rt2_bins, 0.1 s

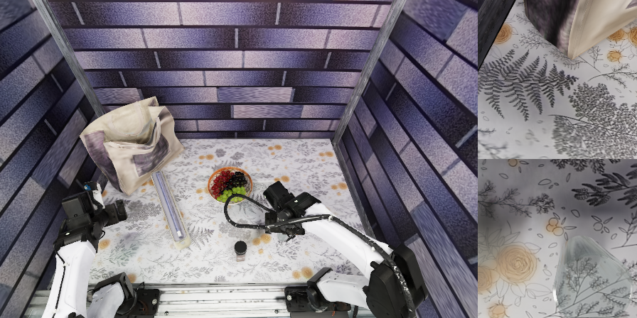R 199 -203 107, 23 -2 -97, -6 -100 1, 80. L 255 399 150, 70 23 -68, 31 -95 0, 94. Camera -138 -38 870, 65 -2 -76, -2 -100 1

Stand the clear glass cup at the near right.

0 126 126 127 128 128 128 39 128 128 128 128 128 128 0
